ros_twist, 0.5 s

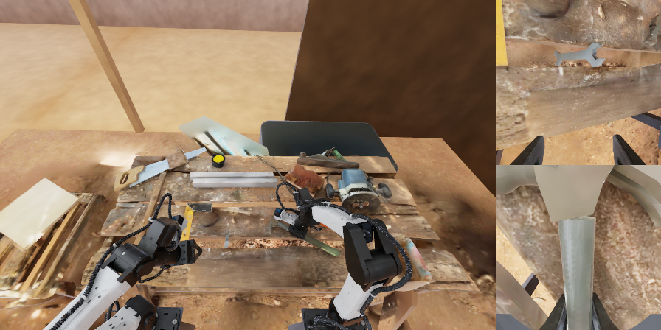R 313 -215 13, 5 15 -99, 87 -49 -3, 20. L 180 175 150, 32 -41 -85, 0 -90 43, 59. Camera -42 4 869, 65 -2 -76, 0 -100 3

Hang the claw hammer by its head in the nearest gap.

right_twist: {linear: {x: -0.009, y: 0.009, z: 0.094}, angular: {x: 0.00, y: 0.04, z: 0.02}}
right_gripper: {position: 0.000}
left_twist: {linear: {x: 0.000, y: 0.000, z: 0.000}, angular: {x: 0.00, y: 0.00, z: 0.00}}
left_gripper: {position: 0.058}
